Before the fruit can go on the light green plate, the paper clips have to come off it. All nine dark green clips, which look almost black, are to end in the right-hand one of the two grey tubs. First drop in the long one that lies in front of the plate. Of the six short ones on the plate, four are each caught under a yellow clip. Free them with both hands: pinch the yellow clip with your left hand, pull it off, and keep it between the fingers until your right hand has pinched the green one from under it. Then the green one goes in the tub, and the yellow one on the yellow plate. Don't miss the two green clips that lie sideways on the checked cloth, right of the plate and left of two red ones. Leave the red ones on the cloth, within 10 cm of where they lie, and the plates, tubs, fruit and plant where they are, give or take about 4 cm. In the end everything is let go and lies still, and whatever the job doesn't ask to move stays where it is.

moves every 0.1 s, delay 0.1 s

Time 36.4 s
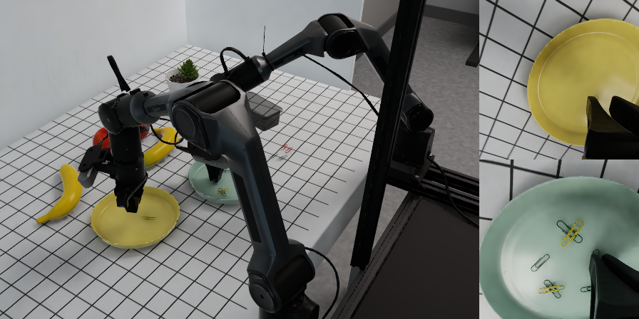C536 R487696493495600494409498542006 L447686459495600506510494599019

R502456527500500506495
R513451548501499506495
R518450564502499507495
R521455572503499506495
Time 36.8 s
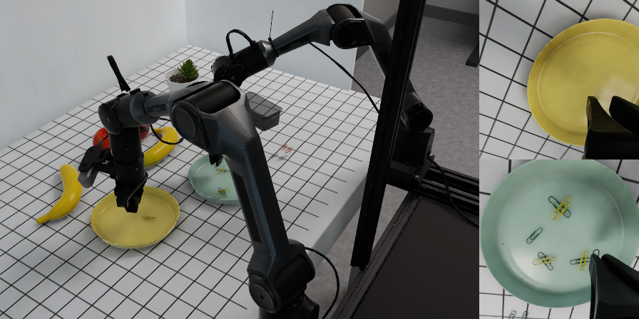C536 R491686505492600495409494540006 L447686459495600506510494599020

R523460574504498505495
R523466574504498505495 L507500505
R523469575505497504495 L513499509499501501500
R523474573505497504495 L532499520499502501500
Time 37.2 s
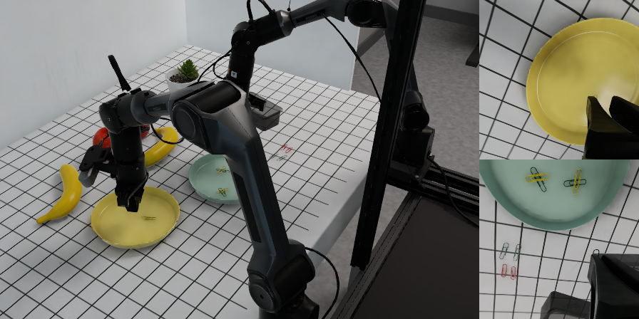C536 R499678530490600499408491538006 L448686461495600507511494599020

R522477569505498503495 L547499528499503500500
R522484562504498501495 L559499536499503500500
R520488557503498501495 L565499540498503501500
R520501544502498498495 L567500541498503501500
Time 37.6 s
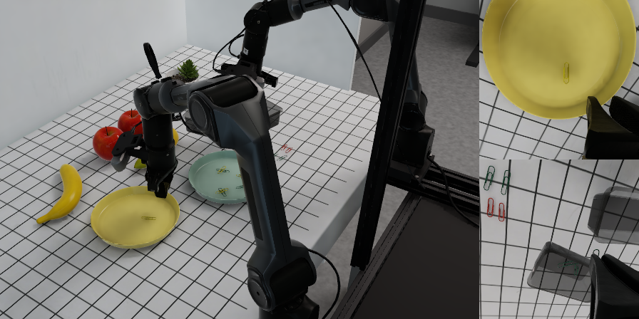C536 R507676552491600503407490535006 L467685473495600507516494598020

R520513533500499497495 L567500541498503501500
R514523516499500496495 L565502541498502501500
R509527506498500495495 L564505541497502500500
R503522501498500497495 L556508535496502500500
